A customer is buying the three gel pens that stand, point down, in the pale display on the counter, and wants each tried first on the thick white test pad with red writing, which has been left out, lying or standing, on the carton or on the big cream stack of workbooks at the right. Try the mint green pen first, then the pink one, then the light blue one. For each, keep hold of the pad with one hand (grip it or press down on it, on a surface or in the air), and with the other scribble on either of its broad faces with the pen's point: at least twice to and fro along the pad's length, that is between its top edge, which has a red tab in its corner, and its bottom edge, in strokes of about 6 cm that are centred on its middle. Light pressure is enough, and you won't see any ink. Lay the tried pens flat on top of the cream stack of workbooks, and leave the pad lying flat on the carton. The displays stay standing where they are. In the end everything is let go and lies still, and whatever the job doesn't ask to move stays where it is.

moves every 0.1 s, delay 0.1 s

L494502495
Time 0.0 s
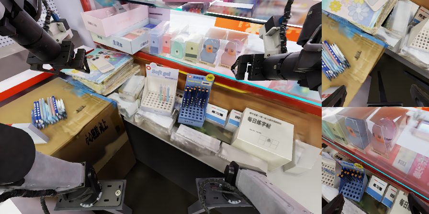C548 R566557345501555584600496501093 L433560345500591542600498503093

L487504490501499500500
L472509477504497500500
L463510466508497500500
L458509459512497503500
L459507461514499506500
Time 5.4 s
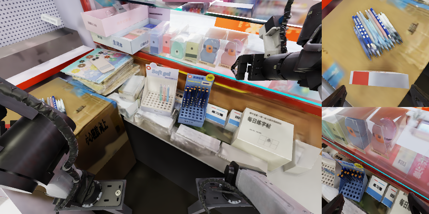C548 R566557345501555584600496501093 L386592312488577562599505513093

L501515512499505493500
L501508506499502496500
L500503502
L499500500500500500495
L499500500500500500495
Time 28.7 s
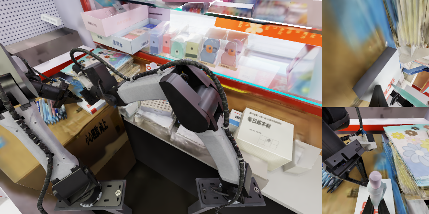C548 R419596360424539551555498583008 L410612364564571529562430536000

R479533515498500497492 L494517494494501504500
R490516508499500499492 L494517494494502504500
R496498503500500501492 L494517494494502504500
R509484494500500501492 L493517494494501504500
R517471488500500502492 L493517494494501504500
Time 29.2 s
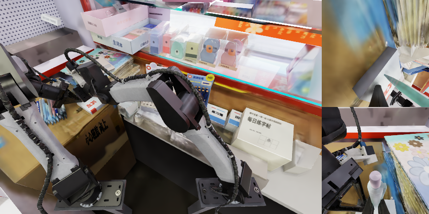C548 R412596365422534552555499583008 L410612364564571529562430536000

R537463476500500500492 L494517494494501504500
R553454466499500500492 L494517494494502504500
R564455460499500500492 L494517494494501504500
R567461457499500500492 L494517494494501504500
R560476462 L493517494494501504500
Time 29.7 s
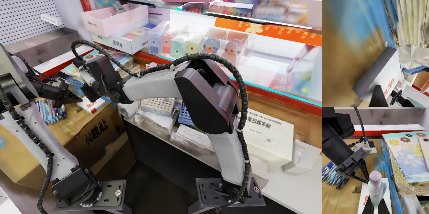C548 R428587355423537552555498583008 L410612364564571529562430536000

R551489467 L493517494494501504500
R531497480 L494517494494501504500
R516500489 L494517494494502504500
R505498496 L494517494494502504500
R504498497 L493518494494501504500
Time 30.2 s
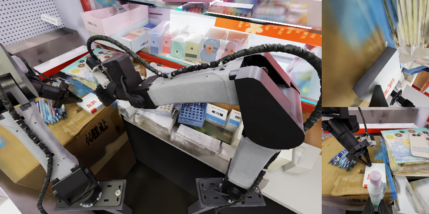C548 R443582346423538551555498583008 L410612364564571529562430536000

R504498497 L493517494494501504500
R504498497 L493517494494501504500
R504497497 L494517494494502504500
R502494498 L494517494494502504500
R501493499 L494517494494502504500
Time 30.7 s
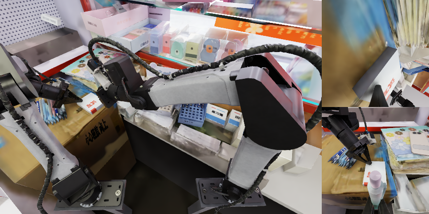C548 R444583345424539551555498584008 L410612364564571529562430536000

R500495500 L493517494494501504500
L493517494494501504500
L494517494494501504500
L494517494494502504500
L494517494494502504500
L493517494494501504500
L493517494494501504500
L493517494494501504500
L494517494494502504500
L494517494494502504500
L494517494494501504500
L493517494494501504500
L494517494494501504500
L494517494494501504500
L494517494494502504500
L493517494494501504500
R508497500500501498492 L493517494494501504500
R516493500501501497492 L493517494494501504500
R537481499504501495492 L494517494494502504500
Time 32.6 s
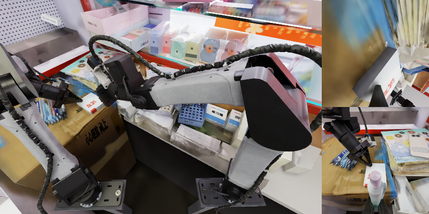C548 R444581344423538551555499584008 L410612364564571529562430536000

R556471499506501493492 L494517494494502504500
R570464500510501491492 L494517494494502504500
R574463498513501489492 L493517494494501504500
R574472496515501485492 L493517494494501504500
R574482496515503482492 L494517494494501504500
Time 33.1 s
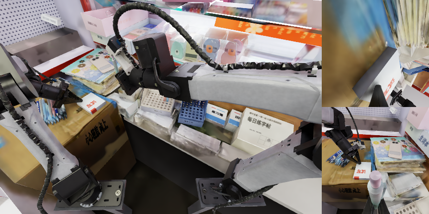C548 R467565345426534559558488580008 L410612364564571529562430536000

R576489498514505480492 L494517494494502504500
R577492500513508480492 L494518494494502504500
R579495501512511479492 L493517494494501504500
R580498500510513479492 L493517494494501504500
R581504499508516478492 L493517494494501504500
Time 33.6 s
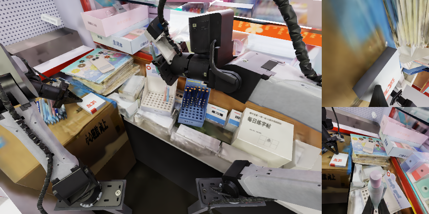C548 R498553345439530573564463568008 L410612364564571529562430536000

R583509499506519477492 L494517494494502504500
R583517497503521477492 L494517494494502504500
R584522496500523476492 L494517494494501504500
R583529495496524476492 L493517494494501504500
R582532493494525476492 L493517494494501504500
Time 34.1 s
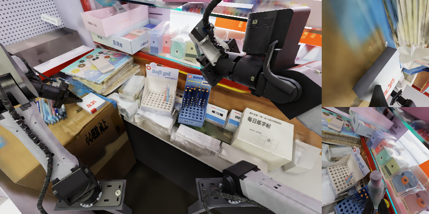C548 R531552344469530590570443543008 L410612364564571529562430536000

R580538492490525476492 L494517494494501504500
R578544491488525476492 L494517494494502504500
R575549489484523475492 L494517494494502504500
R574550487482521475492 L493517494494501504500
R571549484480518474492 L493517494494501504500
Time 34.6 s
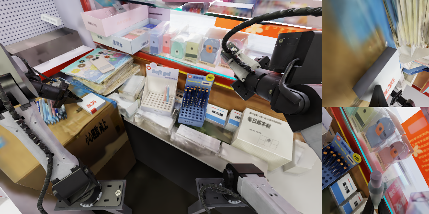C548 R563564342511541591565428524008 L410612364564571529562430536000

R569550482478515474492 L493517494494501504500
R566552479475512474492 L494517494494502504500
R565551478472509473492 L494517494494502504500
R562550475469506474492 L494517494494502504500
R561548473467503475492 L493517494494501504500
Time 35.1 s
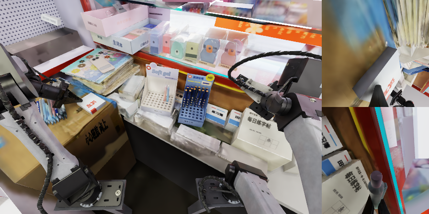C548 R590585334544556570550420533008 L410612364564571529562430536000

R554549474467501482492 L493517494494501504500
R547551477467500488492 L494517494494501504500
R533548487471498496492 L494517494494502504500
R523544493475498501492 L494517494494502504500
R515534497482498503492 L493517494494501504500
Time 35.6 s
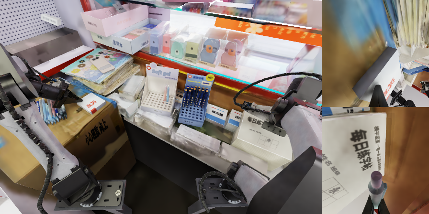C548 R608606325554573541542434562008 L410612364564571529562430536000

R511523498487499503492 L493517494494501504500
R509511499492499501492 L494517494494501504500
R507505500494500500492 L494517494494502504500
R506500500496500499492 L494517494494502504500
R506498500497500499492 L493517494494501504500
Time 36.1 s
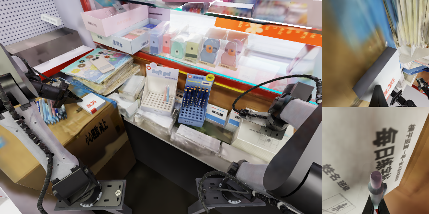C548 R610615324549581531545445571008 L410612364564571529562430536000

R504498499497500499514 L493517494494501504500
R504498499497500499514 L494517494494501504500
R504498499497500499512 L494517494494502504500
R504498499497499500500 L494517494494502504500
R502499498 L493517494494501504500
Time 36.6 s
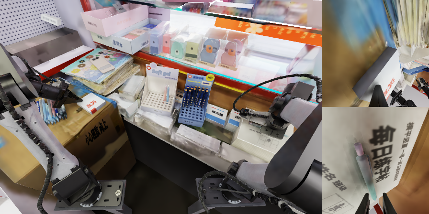C548 R611615325550581531545445571021 L410612364564571529562430536000

R500501497 L494517494494501504500
R498503496 L494517494494501504500
R498503497 L494518494494502504500
R499502498 L493517494494501504500
L493518494494501504500
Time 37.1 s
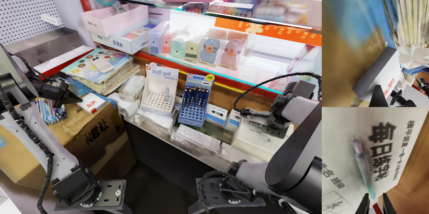C548 R612615324550581530544447572021 L410612364564571529562430536000

L493517494494501504500
L494517494494502504500
L494517494494502504500
L494517494494502504500
R497494499503500497500 L494517494494501504500
R493488497506499495500 L493517494494501504500
R484471497514501491500 L493517494494501504500
R476460497521502489500 L494517494494501504500
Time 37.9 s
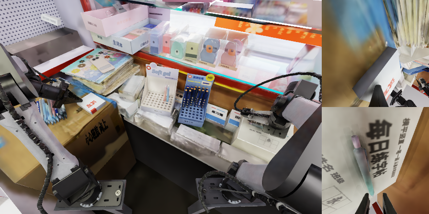C548 R611612324552579532542443570021 L410612364564571529562430536000

R468452507528509493500 L494517494494502504500
R466451515532516500500 L494517494494501504500
R461454523534517509500 L493517494494501504500
R460451526537518513500 L493517494494501504500
R454448525536511514500 L494517494494501504500
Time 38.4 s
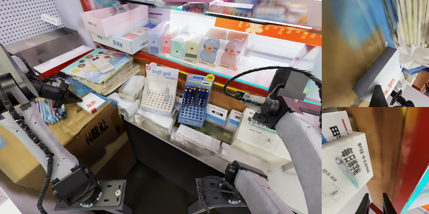C548 R597592331560559555540419543021 L410612364564571529562430536000

R449449525533505513500 L494517494494502504500
R444452522528498512496 L494517494494502504500
R440454521525493511500 L494517494494501504500
R436461519521490510500 L493517494494501504500
R434465518518489510500 L493517494494501504500
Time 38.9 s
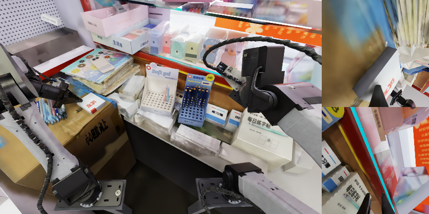C548 R571574343545544578549415519018 L410612364564571529562430536000

R430473519516490512500 L494517494494501504500
R428477519516491515500 L494517494494502504500
R426485518517494521500 L494517494494502504500
R425489517517497526500 L493517494494501504500
R426499517516502533500 L493517494494501504500
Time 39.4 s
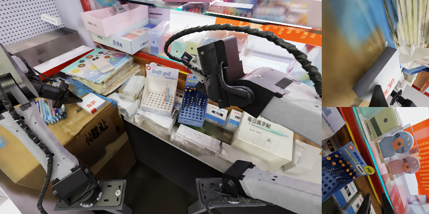C548 R539570350522539590554419522018 L410612364564571529562430536000

R427505517516505540500 L493517494494501504500
R434518517515511547500 L494517494494502504500
R439528517514514552500 L494517494494502504500
R451543518512518555500 L494517494494502504500
R461555517510520556500 L493517494494501504500
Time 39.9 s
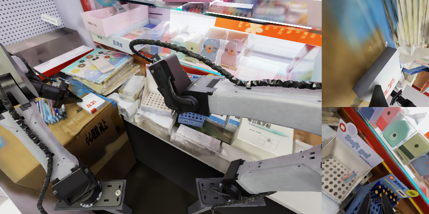C548 R511581356511537592582444513018 L410612364564571529562430536000

R475563517506521551500 L493517494494501504500
R482564516505520546500 L493517494494501504500
R490554519504518535500 L494517494494502504500
R495546521503515526500 L494517494494502504500
R499526519503512518500 L494517494494502504500
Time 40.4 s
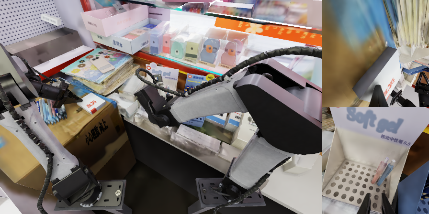C548 R502608363516543589598482491018 L410612364564571529562430536000

R499509517504508514500 L494517494494501504500
R495495512505504511500 L493517494494501504500
R495493507504502509500 L493517494494501504500
R496497503503501506500 L494517494494501504500
R497499502502501505500 L494517494494502504500
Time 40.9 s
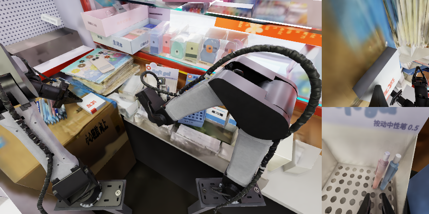C548 R502613368519543588598492483018 L410612364564571529562430536000

R497499502502501504500 L494517494494502504500
R497499502502501504500 L493517494494501504500
R497499501502501503500 L493517494494501504500
R498499501 L493517494494501504500
L494517494494502504500
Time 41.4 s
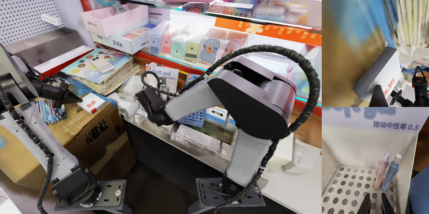C548 R502613368518543588598495482018 L410612364564571529562430536000

L494517494494502504500
L494517494494501504500
L493517494494501504500
R501501502 L493517494494501504500
R502503504500501499500 L494517494494501504500
R502503506 L494517494494502504500
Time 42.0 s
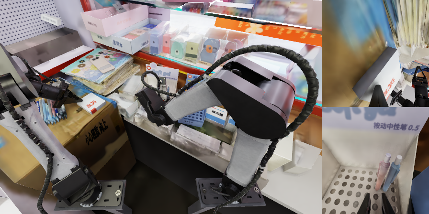C548 R501613368518542589598497482018 L410612364564571529562430536000

R504503507499502499500 L494517494494502504500
R505502507 L493517494494501504500
R504501505 L493517494494501504500
R504503502 L493517494494501504500
R503503500 L494517494494502504500
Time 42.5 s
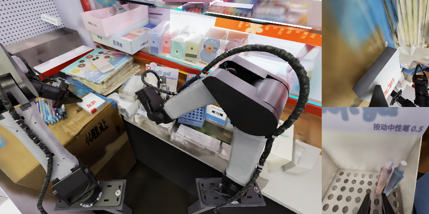C548 R502613371519542589598497480018 L410612364564571529562430536000

R503502500 L494517494494502504500
R503502500 L494517494494502504500
R503502500 L493517494494501504500
R502502500 L493517494494501504500
R502502500 L494517494494501504500
R501502499 L494517494494502504500
R501502499 L494517494494502504500
R500502499 L493517494494501504500
L494517494494501504500
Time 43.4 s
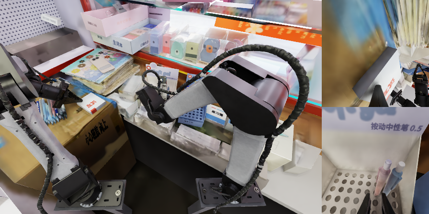C548 R502614371520543588598497479018 L410612364564571529562430536000

L494517494494501504500
L494517494494502504500
L493517494494501504500
R501502501 L493517494494501504500
R501503501500501499500 L494517494494501504500
R502504503 L494517494494502504500
R502503505500502499500 L494518494494502504500
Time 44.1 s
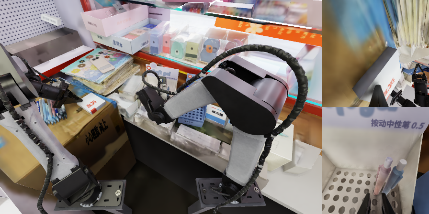C548 R503615371520543588598495480018 L410612364564571529562430536000

R503501508 L493517494494501504500
R502500510501503500500 L493517494494501504500
R503501511501503500500 L494517494494501504500
R502502511501503500500 L494517494494502504500
R503502509 L494517494494502504500
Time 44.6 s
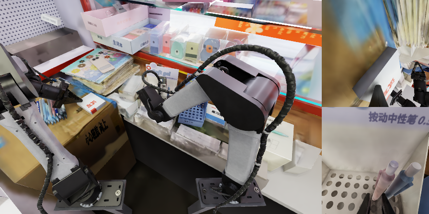C548 R503617374523544587597494477018 L410612364564571529562430536000

R502501508501503500500 L493517494494501504500
R501499507 L493517494494501504500
R500497506 L493517494494501504500
R501497503 L494517494494502504500
R501498502 L494517494494502504500
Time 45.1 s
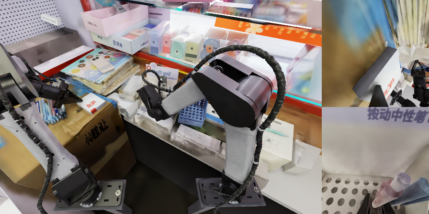C548 R504618376525544586597494476018 L410612364564571529562430536000

R501498502 L494517494494501504500
R501498502 L493517494494501504500
R501498501 L493517494494501504500
R502498501 L494517494494501504500
R502499500 L494517494494502504500
R501499500 L494517494494502504500
L493517494494501504500
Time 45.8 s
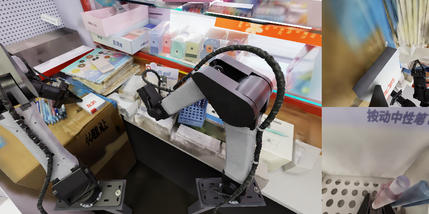C548 R504618376525544586597494475018 L410612364564571529562430536000

L493517494494501504500
L493517494494501504500
L494517494494502504500
L494517494494502504500
R499500500500500501482 L494517494494502504500
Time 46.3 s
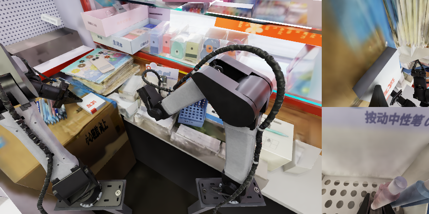C548 R504618376526543586596493475018 L410612364564571529562430536000

R499500500500500501482 L493517494494501504500
R500500500500500501492 L493517494494501504500
R500500500500500500493 L494517494494501504500
R500500500500500500493 L494517494494502504500
R499498500 L494517494494501504500
R499496500500499500493 L493517494494501504500
R497490499501498499493 L493517494494501504500
R496485498501497499493 L494517494494501504500
R494476497503495498493 L494517494494502504500
R493468497504494498493 L494517494494502504500
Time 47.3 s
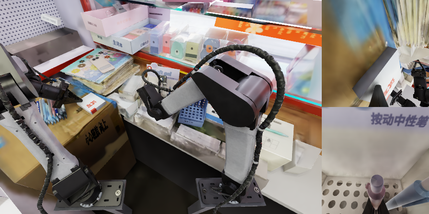C548 R504617377526543586597493475007 L410612364564571529562430536000

R489456496506492499493 L493517494494501504500
R484450494507491500493 L493517494494501504500
R469449487505484500493 L493517494494501504500
R455450483503478499493 L494517494494502504500
R437456478499469498493 L494517494494502504500
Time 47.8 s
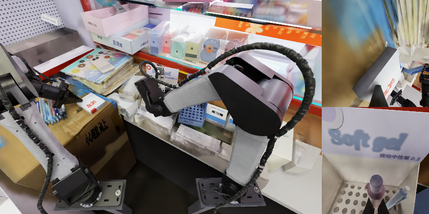C548 R499604375518538591598494483007 L410612364564571529562430536000

R425462475495462497493 L494517494494502504500
R419469473494458497493 L494517494494501504500
R416474473494455497493 L493517494494501504500
R413477472495454499493 L493517494494501504500
R411479472496453500493 L494517494494501504500
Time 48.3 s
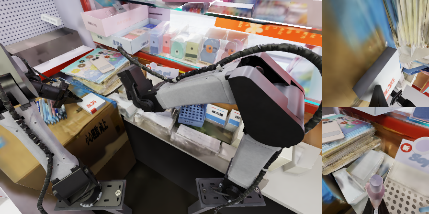C548 R472591367479541589596495526007 L410612364564571529562430536000

R409484469498452501493 L494517494494502504500
R409490466499451501493 L494517494494502504500
R415495467501455501493 L493517494494501504500
R420496469502460502493 L493517494494501504500
R437505478501470501493 L494517494494501504500
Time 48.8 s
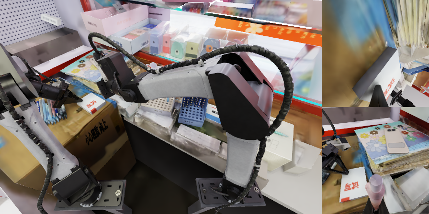C548 R441586360438541566572499569007 L410612364564571529562430536000

R451511486501479501493 L494517494494502504500
R468512491500486500493 L494517494494502504500
R479509494501490500493 L493517494494501504500
R486499493501493501493 L493517494494501504500
R489493492502494502493 L494517494494501504500
